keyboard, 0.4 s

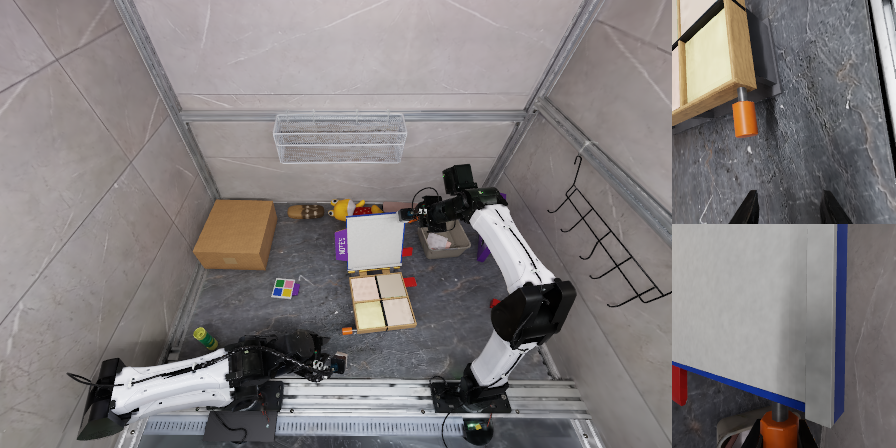R 234 624 546, -45 78 44, -9 -53 84, 19. L -33 777 223, 58 71 39, -9 53 -84, 36. Camera 892, 0 76 65, 100 0 0

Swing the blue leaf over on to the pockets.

R> d8 f2 s78 x19 L> d4 f4 w3 l1 x1
